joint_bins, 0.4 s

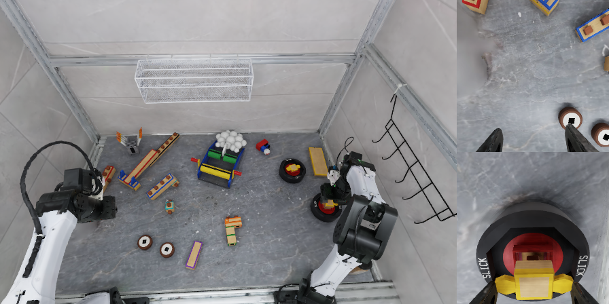R joints -27 108 83 -63 0 -18, 319 -468 74, 3 -3 -100, -15 -99 2, 63. L joints 7 71 67 -66 0 -1, 265 342 177, 33 5 -94, 15 -99 0, 55. Camera -67 -30 912, 61 -4 -79, -5 -100 2

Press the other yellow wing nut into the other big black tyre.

128 127 119 136 128 128 62 128 128 128 128 128 128 158
